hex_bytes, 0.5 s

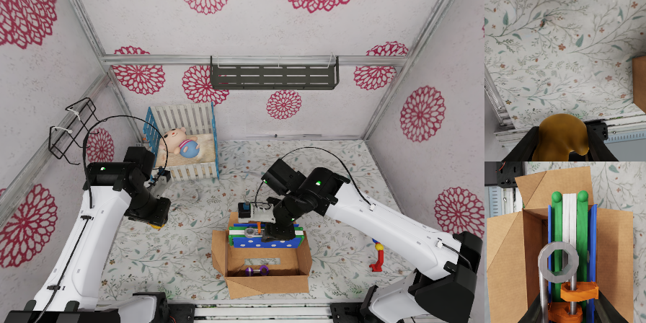R 53 589 238, -44 90 -7, -2 7 100, 43. L -249 583 276, -1 99 12, 98 4 -21, 44. Camera 803, -1 77 64, 100 1 0

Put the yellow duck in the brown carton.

7F07BC817800800800A577DA8417E97FC8207A8FFF
